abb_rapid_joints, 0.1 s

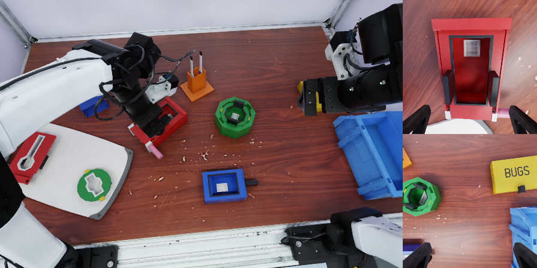R joints 5 66 67 -64 3 6, 271 -282 203, 45 0 -89, -1 -100 0, 95. L joints -29 106 83 -59 1 21, 329 120 82, 11 -7 -99, -77 -64 -4, 96. Camera 10 11 617, 44 -5 -90, -9 -100 0
T_ROB_R: MoveAbsJ [5.2,66.3,67.0,-64.1,3.1,5.9], vmax, fine, tool0;
T_ROB_R: g_MoveTo 94.9;
T_ROB_L: MoveAbsJ [-29.0,106.4,82.8,-58.5,0.7,21.0], vmax, fine, tool0;
T_ROB_L: g_MoveTo 95.6;

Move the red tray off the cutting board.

T_ROB_L: MoveAbsJ [-28.7,109.0,83.7,-59.1,0.7,21.1], vmax, fine, tool0;
